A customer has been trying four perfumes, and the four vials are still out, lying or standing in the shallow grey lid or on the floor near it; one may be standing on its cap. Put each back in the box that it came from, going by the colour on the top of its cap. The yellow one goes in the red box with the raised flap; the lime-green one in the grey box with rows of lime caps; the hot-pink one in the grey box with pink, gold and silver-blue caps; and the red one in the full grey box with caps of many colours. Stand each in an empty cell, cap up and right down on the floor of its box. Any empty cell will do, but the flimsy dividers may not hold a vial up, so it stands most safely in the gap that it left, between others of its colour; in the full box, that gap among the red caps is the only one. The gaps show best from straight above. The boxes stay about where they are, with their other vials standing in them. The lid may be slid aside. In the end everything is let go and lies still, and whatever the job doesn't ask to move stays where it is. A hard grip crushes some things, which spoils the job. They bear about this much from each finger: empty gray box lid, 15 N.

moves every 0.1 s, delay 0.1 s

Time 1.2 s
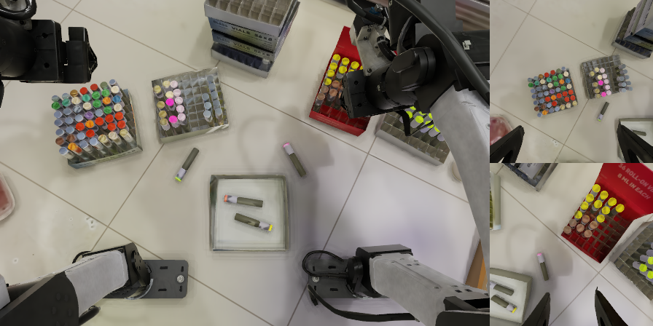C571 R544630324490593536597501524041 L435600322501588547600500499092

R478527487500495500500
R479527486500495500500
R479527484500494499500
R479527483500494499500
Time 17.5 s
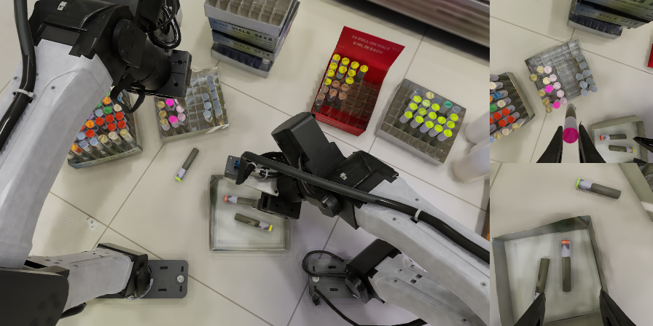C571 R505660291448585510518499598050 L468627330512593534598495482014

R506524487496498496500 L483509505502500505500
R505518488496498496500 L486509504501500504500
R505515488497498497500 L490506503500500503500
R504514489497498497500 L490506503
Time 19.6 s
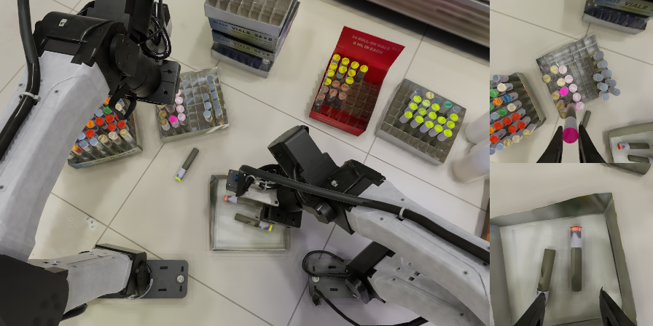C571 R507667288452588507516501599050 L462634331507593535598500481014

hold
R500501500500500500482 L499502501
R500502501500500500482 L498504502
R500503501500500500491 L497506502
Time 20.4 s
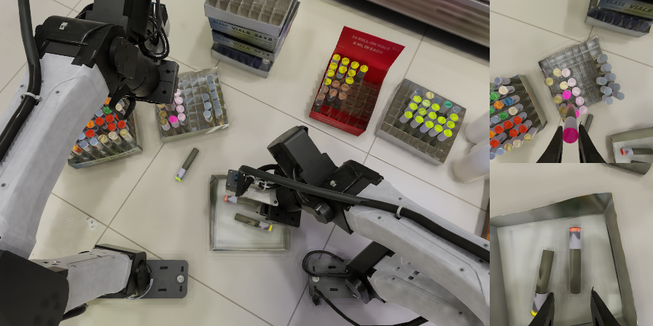C571 R506667288452587507516501599033 L461635333507593537598500482014

R501505501 L500512498
R501505501 L500514498
R501505502 L500515499
R501505502 L500517498
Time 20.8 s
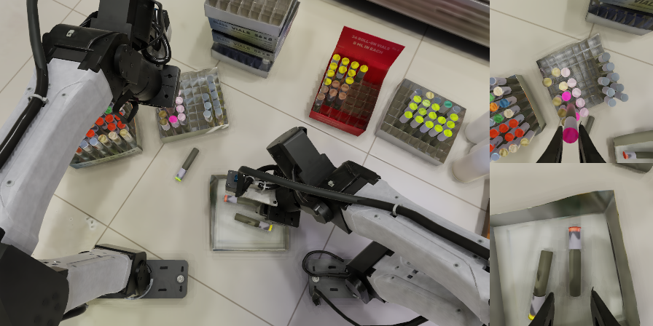C571 R506669288452587507515501599033 L461639333507593537598500482014

R501505502 L500518499
R502505501 L500520498
R502505501 L500520498
R501505501 L500520498
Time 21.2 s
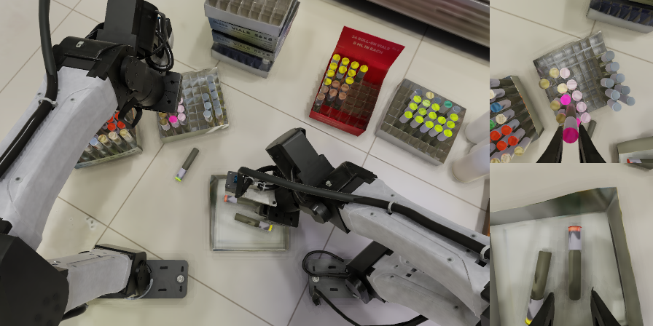C571 R506670288452587507515501599033 L461643333507592538598500482014

R501505501 L500519498
R501505501 L500518498
R502505501 L499518498497500500500
R502505501 L500517498497500500500
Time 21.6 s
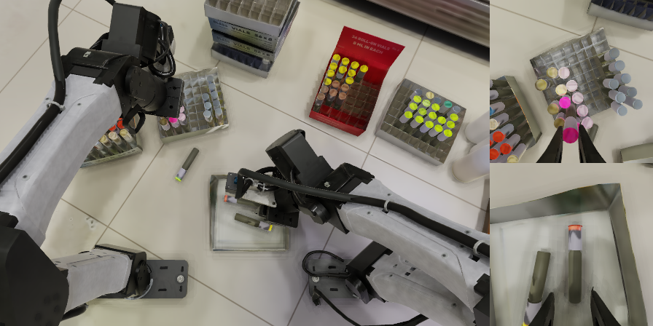C571 R506672288452587507515500599033 L461647333507592539598500482014

R502505501 L500516497497500501500
R501505501 L500516497496500501500
R502505501 L500516498496500500500
R502504501 L501516498497500500500
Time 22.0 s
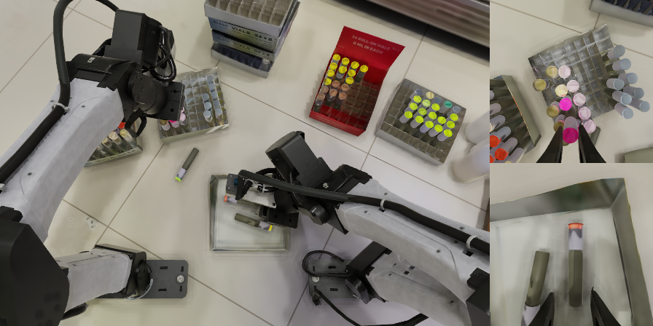C571 R506674288452587507515500599033 L461650333507592538598500482014

R502504501 L501516497497500500500
R501504501 L501515497497500500500
R501504501 L501514497497500500500
R502503501 L501512497497500500500
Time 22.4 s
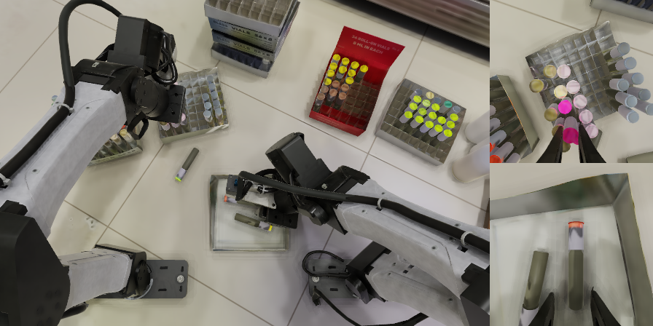C571 R506675288452587507515500599033 L461652333507592539598500482014

R502502501 L501510497497500500500
R501501501 L501509498497500500500
R501501502 L501508498497500500500
R502501502 L501508498497500500500
R502501501 L501508498497500500500
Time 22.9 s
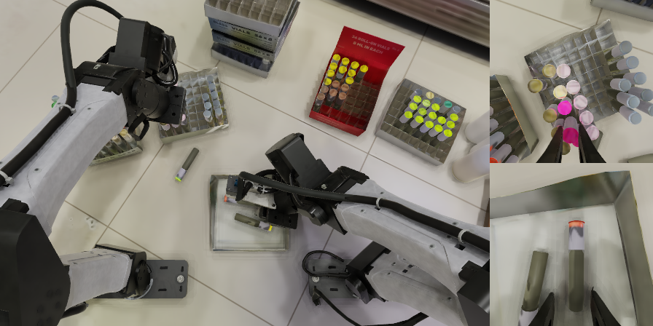C571 R506675288452587506514501599033 L461653333507592538598500482014

R502501501 L501506498
R502501501 L501504498
L501502499
hold
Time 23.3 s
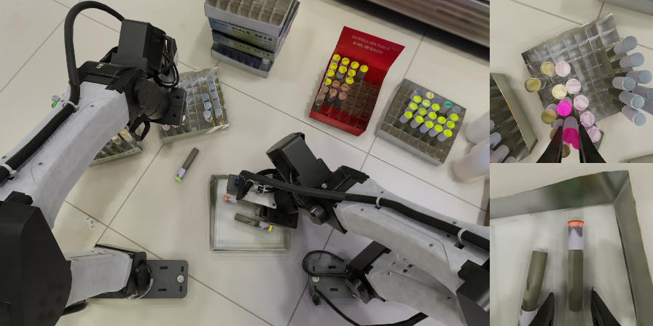C571 R506675288451587506515501599033 L461655333506593537598500482014

hold
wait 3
R501500500500500500476 L500500499499500500531
R501501500500500499476 L500500499499500500531
R501501501500500499490 L500500500500500500518
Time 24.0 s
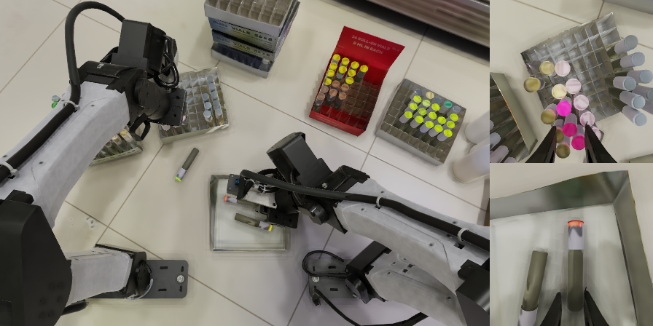C571 R506675288451587506515502599017 L461655333506593536598500482034

hold
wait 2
R500491501500500499504 L501488502
R500482501 L501476504
R496465507501501503500 L507458507501499496500
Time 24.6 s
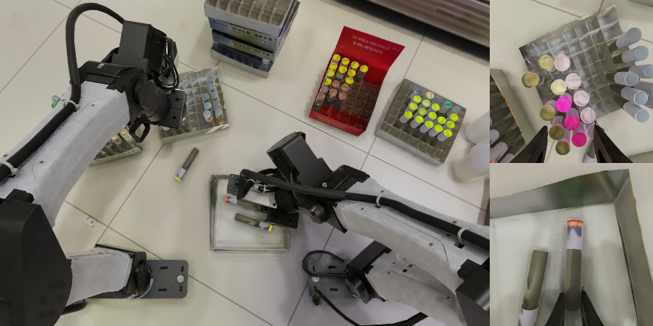C571 R507675288453588504515503599014 L461656331506594533598500482043

R489450516504502509500 L513444512503498491500
R478447530507505518500 L521449510501497484500
R472451535507506524500 L528458507500496478500
R474459533505505527500 L531465504497495475500
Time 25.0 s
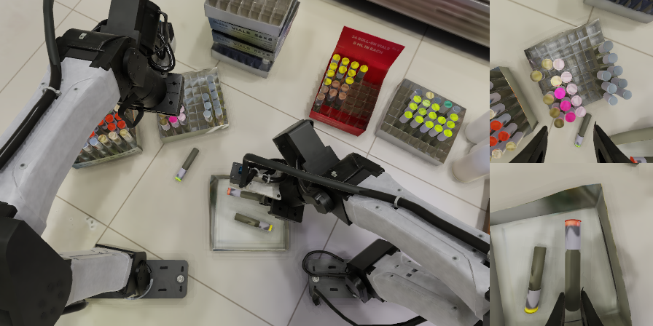C571 R507667292451587507520503598014 L464643331512595530598493484043

R476460532503505528500 L532467502495494474500
R479460531503503529500 L532465502494494473500
R482460529502502529500 L532464501493494473500
R487459527503501528500 L531461500492494473500
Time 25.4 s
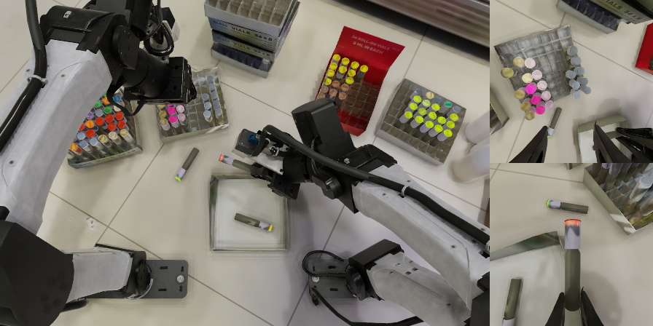C571 R503660304433572519528502596014 L472635330531592524595470490043

R491458525504500528500 L531460499492494473500
R496457523505498528500 L530458499491495473500
R500458520505497527500 L529457498491495473500
R501466510504495522500 L527469499494496479500
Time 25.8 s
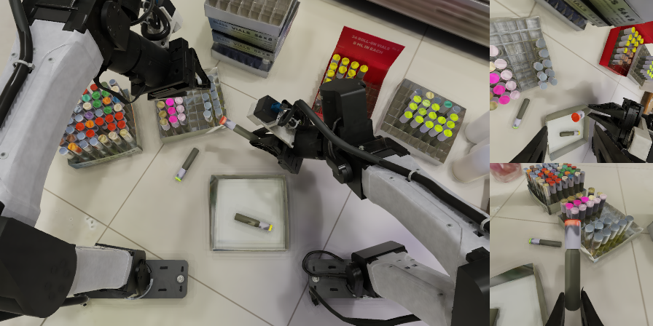C571 R503650317419550529534501594014 L480626328551585517586449499043

R500473501502493517500 L524480499496497484500
R499479496501493513500 L520488498498498489500
R499482496501494511500 L517493498499499492500
R499483496501495510500 L516496495498500494500
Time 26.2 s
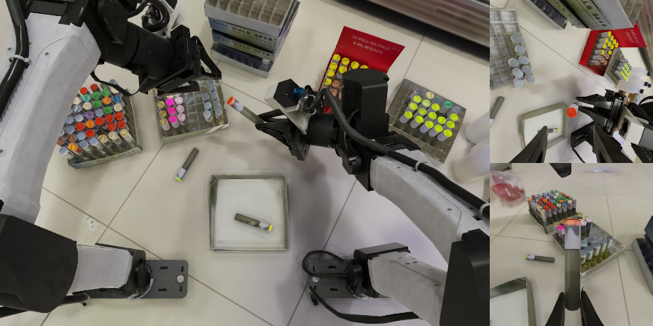C571 R505644321412537530533501594014 L485622329561578516578438505043

R499485496501495509500 L514497494498500494500
R500486497501495508500 L514497494499500494500
R500486497501495508500 L514497493499500495500
R499488496501496507500 L511494493500500495500
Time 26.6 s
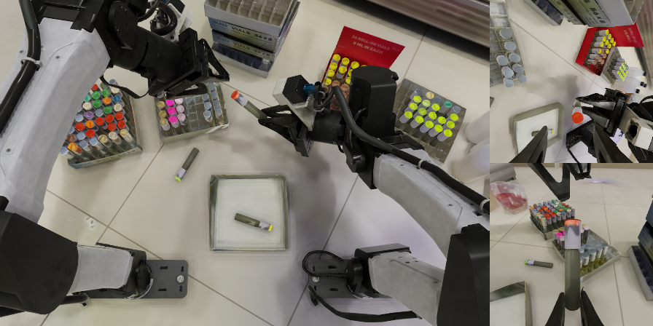C571 R506641322410531531532500595014 L488624328563576515576436507043

R497489495500496506500 L508491495501500496500
R496492494498496505500 L506490496501500496500
R496492494499496504500 L506490496502501497500
R497492495499496504500 L506490496502501497500
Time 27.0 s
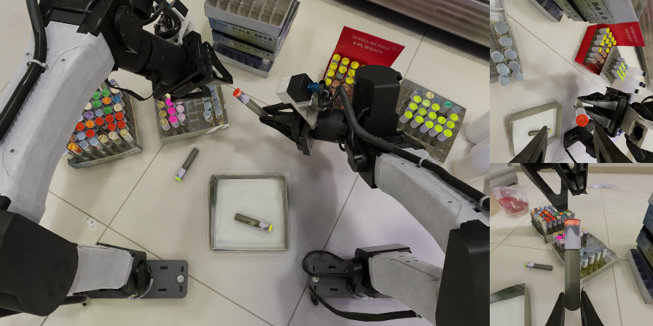C571 R506640322409529530532500595014 L489625328563576514576435509043

R497492495500497503500 L506490496502501497500
R497493496500497503500 L504491497502501497500
R498494498 L503494499
R499495499 L502497500
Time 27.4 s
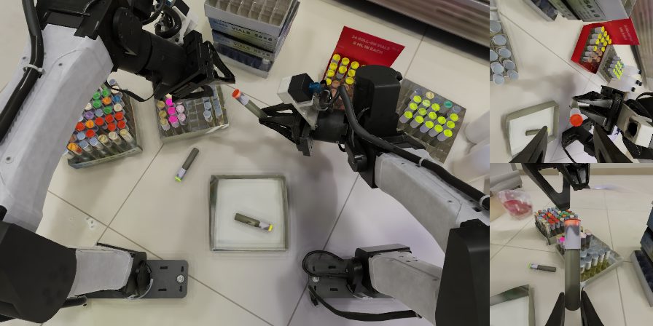C571 R506639321408527528529503596014 L490622327565574515574433508043

R499496500
R500497501
R500497501
R500497501
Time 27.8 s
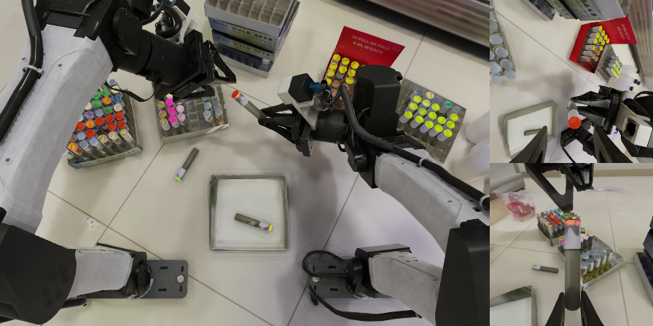C571 R506639321407526527528503596014 L490622327566574514574433507043

R500497501
R500497501
R500497501
R500498501
R500498501
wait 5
L503501499
L506502498
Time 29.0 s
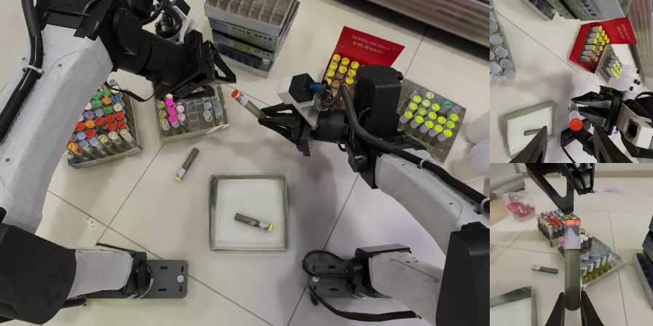C571 R506638321407526527528502596014 L490622327566574515574433507043

L509505496
L507507494
L505510492497498501500
L501510493497498502500
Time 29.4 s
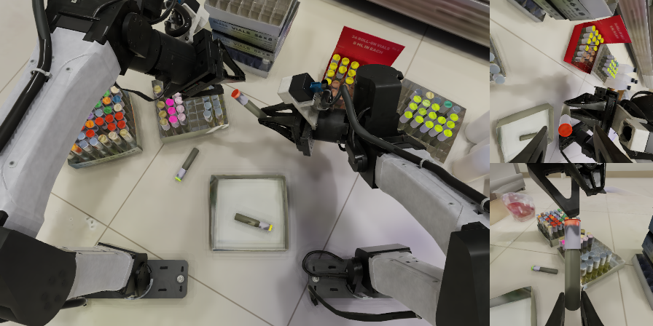C571 R506638321407526527528502596014 L494621327567572515573431504043

L501512493497498502500
L501513494498498502500
L501514493497498502500
L499512494497498503500
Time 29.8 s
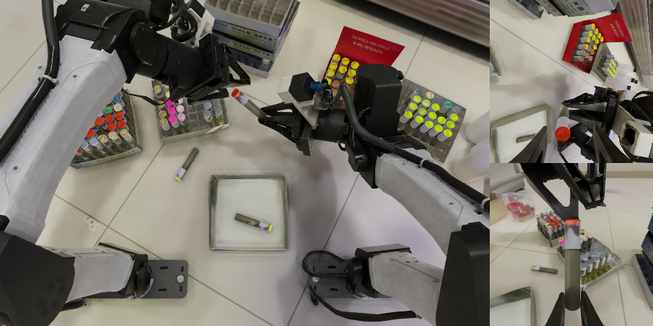C571 R506638321407526527528502596014 L496623326568572515572431504043

L498510495497498503500
L497509496498498502500
L496508497498498502500
L496508496498499502500
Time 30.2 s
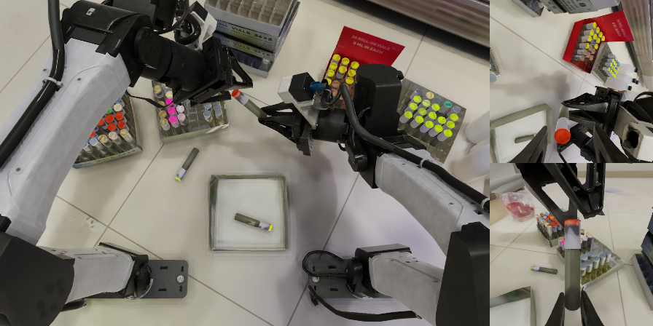C571 R506638321407526527529502596014 L497624326567572515573431505043

L496508496498499502500
L496506497
L497504498
L498502499
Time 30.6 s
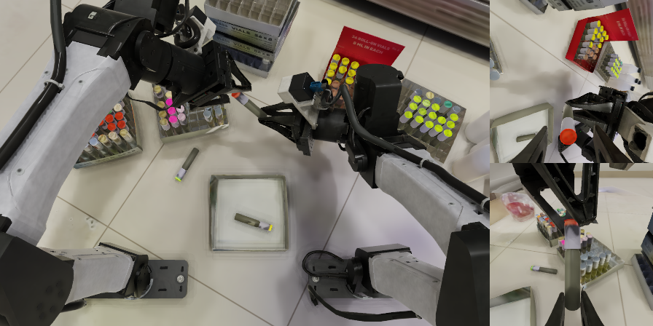C571 R506638321407526527529502596014 L496625325566573515573432506043

hold
hold
hold
hold
L499500500500500500465
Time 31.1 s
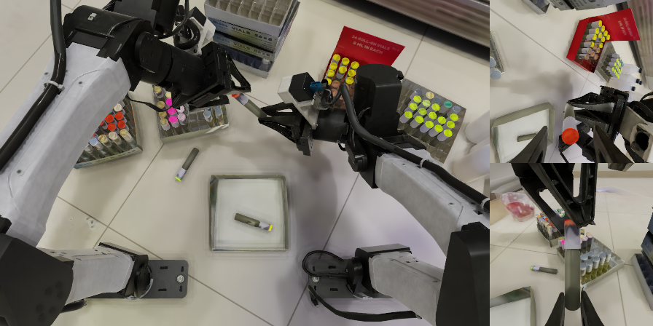C571 R506638321407526527529502596014 L496626325566574515574433507043

L499500500500500500465
L500500500500500500483
L500500500500500500495
L500500500500500500495
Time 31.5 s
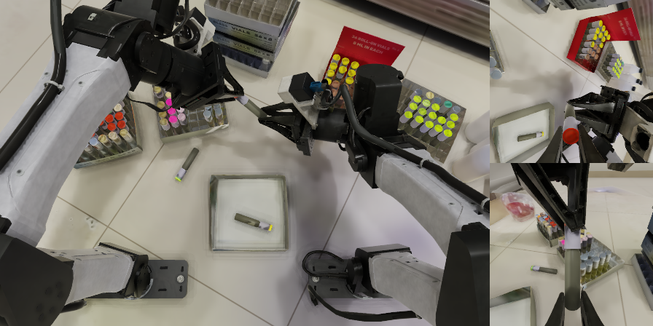C571 R506638321407526527529502596014 L496626325566574515574433507014

L500500500500500500495
L500500500500500500504
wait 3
R500500500500500500537
R500501500500500500537
R500501500500500500520
hold
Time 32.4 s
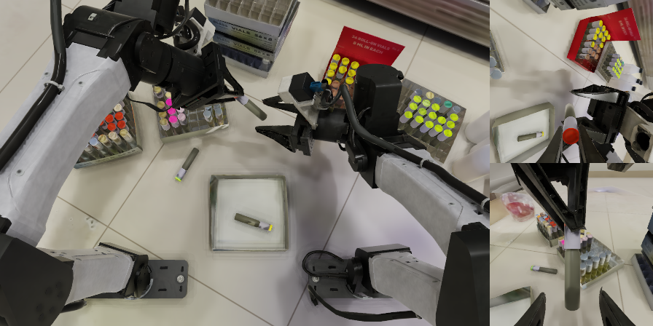C571 R506638321407526527529502596050 L496626325566574515574433507014

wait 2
R503500499 L493491503
R506499499 L485482506
R510498497 L474480514505498504500
R511495497 L467482522511497508500
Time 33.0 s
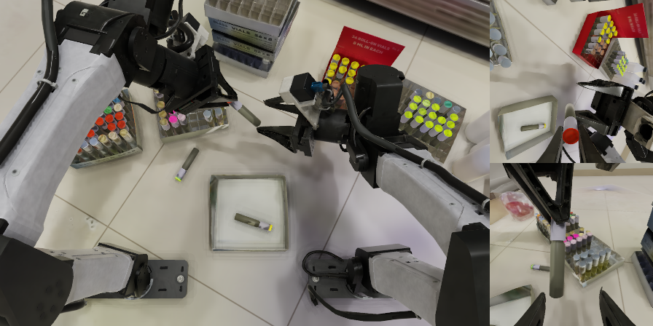C571 R507639321408527528530504595050 L492625323564576512575435512014

R508494496 L470492519510498509500
R509493495503498500500 L465496517511497513500
R511493494502498500500 L460497515512496516500
R509492495503497501500 L464495513511496515500
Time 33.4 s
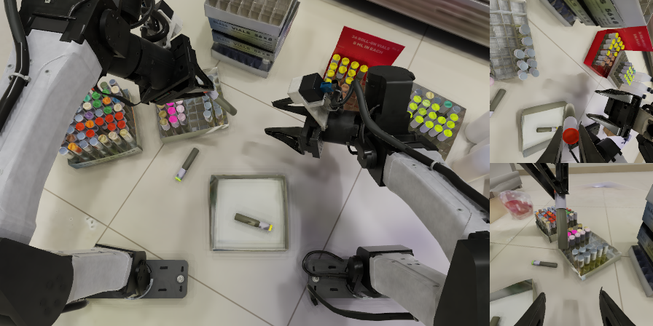C571 R511639320408529528531505595050 L482624326556581519580442512014

R509491496504497501500 L461495511511496516500
R510491495503498502500 L457497509510496518500
R509491496504498502500 L461498508508496516500
R508489500503499501500 L459498505507496517500
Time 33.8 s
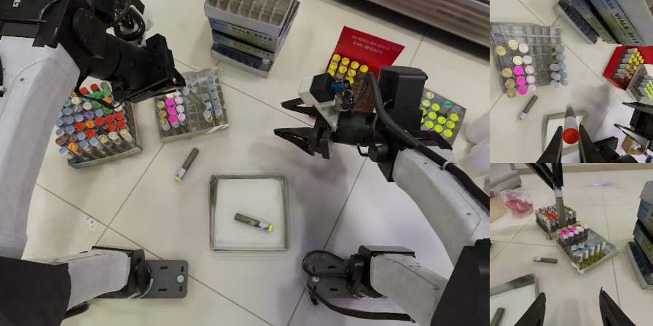C571 R514638320409529529531505595050 L470624328541587528588454514014

R509489503500501500500 L455500503506495519500
R509490505500502499500 L459500502505496518500
R509491508499504498500 L457501498504496519500
R509492510497506497500 L454502495502495520500
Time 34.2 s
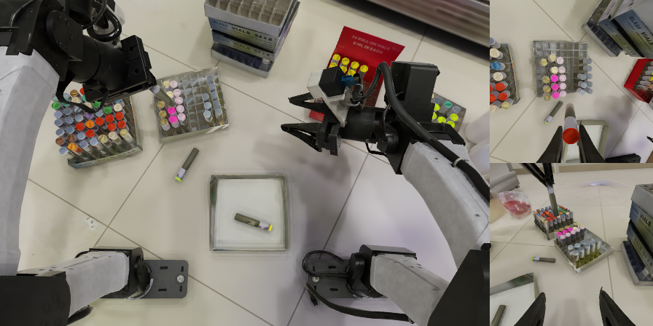C571 R517635321410530530533506594050 L459623328525590535593467517014

R508494511497506497500 L457502495501496518500
R509494511495507496500 L456501493501496519500
R511495511493508496500 L454501491500495519500
R511495512494508496500 L457500490499496518500
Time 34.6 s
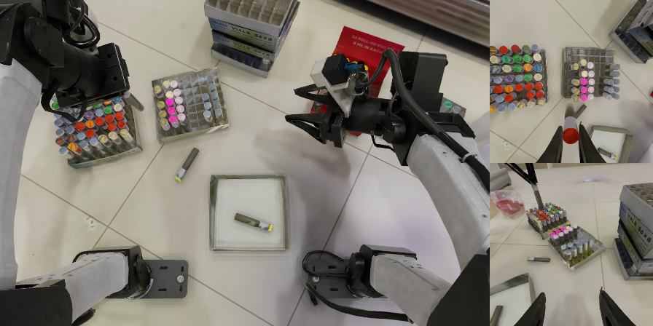C571 R519632324412535534538507592050 L446623325509593537596482522014

R511496511495508497500 L460507493499497515500
R510498509494508497500 L466514496499499511500
R509499508494507498500 L470517497499500509500
R507499507495506498500 L476514499500501507500
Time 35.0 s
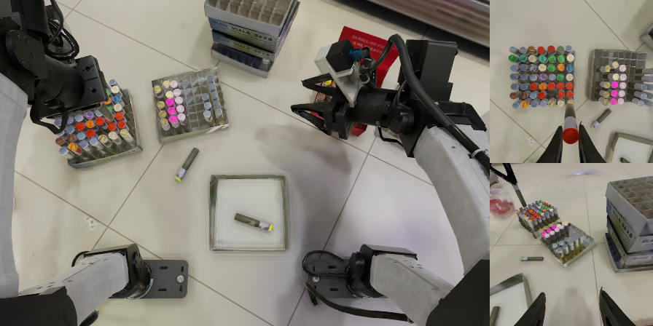C571 R522630327416539538545508589050 L435626322496593535596494527014

R507499506495505499500 L480510499500501506500
R505501504495504499500 L485505500500501505500
R504501503496503500500 L489506501500501504500
R503502501497502501500 L491506502501501503500
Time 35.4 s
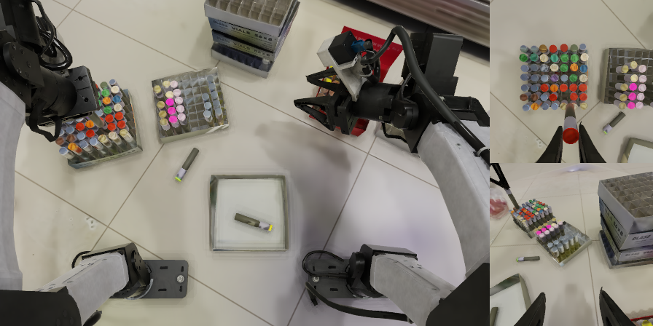C571 R523629329419542540548509587050 L431630321492594535596498528014

R502503501497502501500 L493506501
R502503500497502501500 L494505501
R501503500497501501500 L494505502
R501503500 L494505502
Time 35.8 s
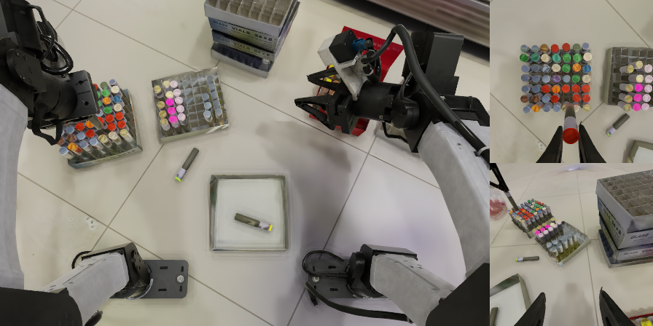C571 R523629329419543541549510587050 L430632321492593535596498527014

R501502500 L494505502
R500502500 L495504502
L495503502
L495501502
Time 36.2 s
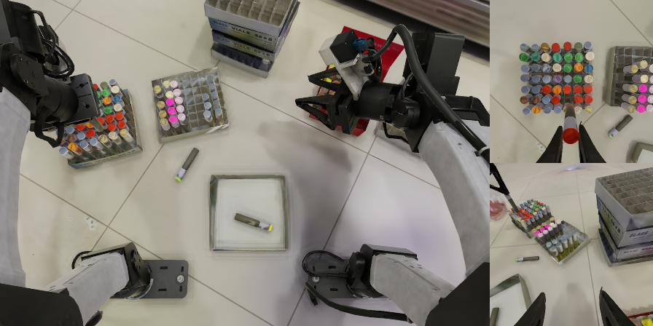C571 R524630329419543541550511586050 L429634321492594534596499527014

L495500502
L496499503
L496500503
L496499503
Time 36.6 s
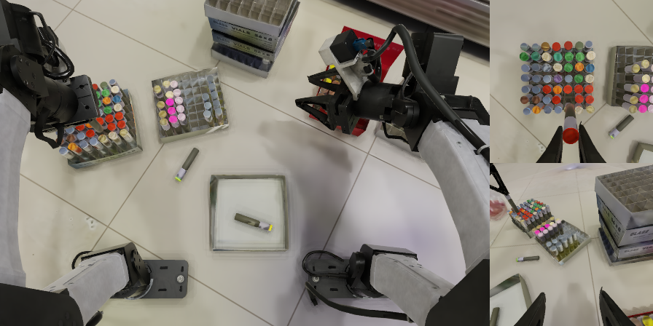C571 R524630329419543541550512586050 L429634321491593535596499527014

L497500501
L498500501
hold
hold
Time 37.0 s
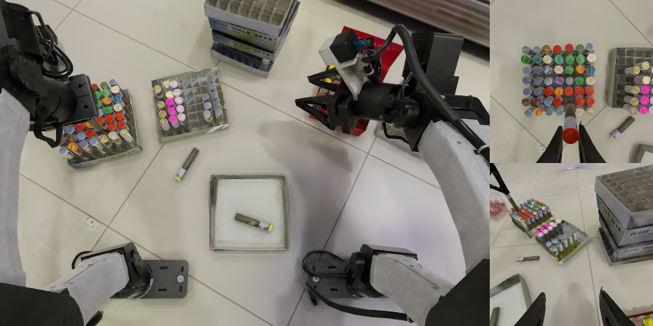C571 R524630329419543541550512586050 L428634321491593535596499527014

hold
L499502500
L498504500
L498506500
L498507499
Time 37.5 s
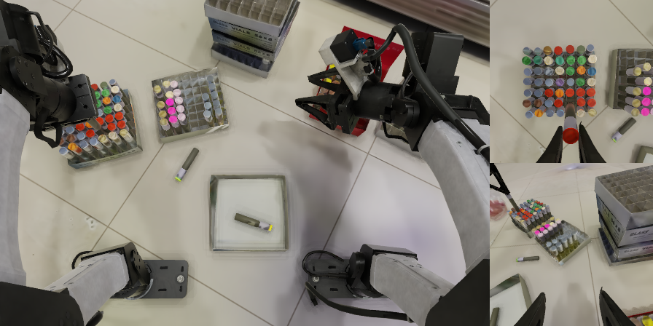C571 R524630329419543541550511586050 L428635321490593536596500527014

L500508499
L500508499
L501508499
L501509500
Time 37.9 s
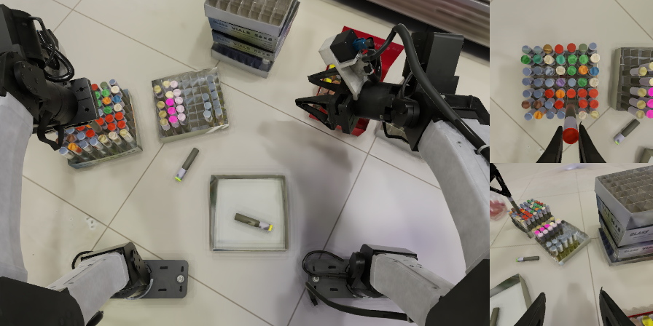C571 R524630329419543541550511586050 L427637321490593536596500527014

L501511499
L501512499
L501514499
L501514499
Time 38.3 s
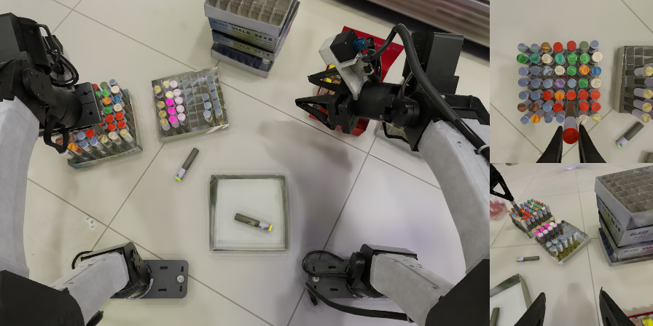C571 R524630329419543541550512586050 L427641321490593536596500527014

L501515499
L501516499
L501515499
L501515499
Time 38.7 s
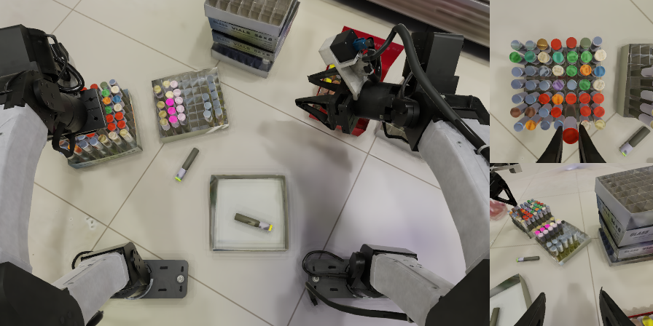C571 R524630329419543541550512586050 L427646322490593536596500527014

L501513499
L501512499
L501512499
L501511499
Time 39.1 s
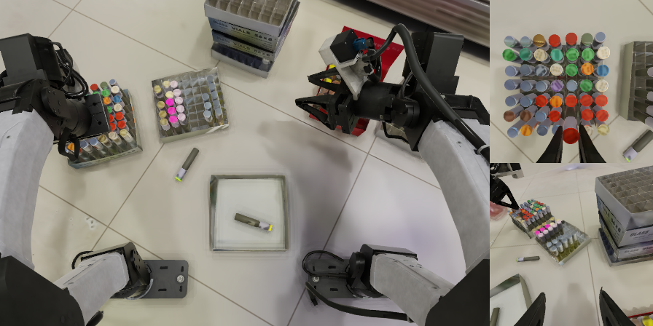C571 R524630329419543541550512586050 L427649322490592537596500527014

L501511499
L501512499
L501512499
L501512498
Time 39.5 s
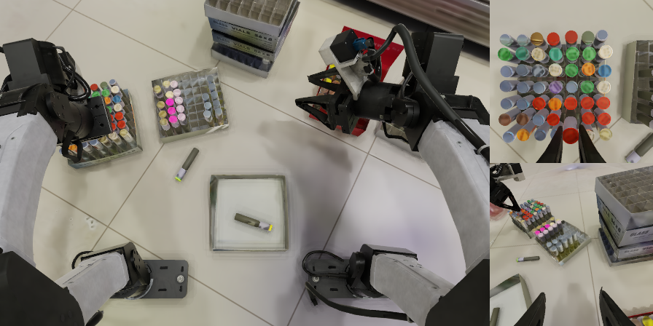C571 R524630329419543541550512586050 L427651322490592537596500527014

L501511498
L501511498
L501509499
L501507499
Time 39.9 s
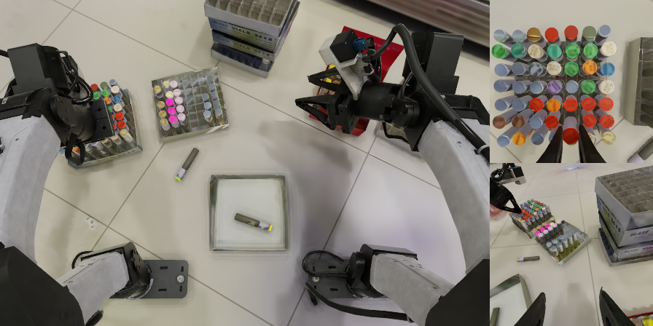C571 R524630329419543541550512586050 L427653321490592537596500527014

L501505499
L501505499
L501505499
L501504499
L501502500
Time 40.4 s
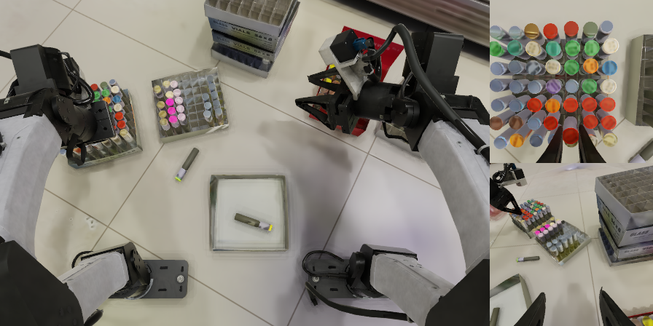C571 R524630329419543541550512586050 L427654321490593536596500527014

hold
hold
hold
hold
L500500500500500500527
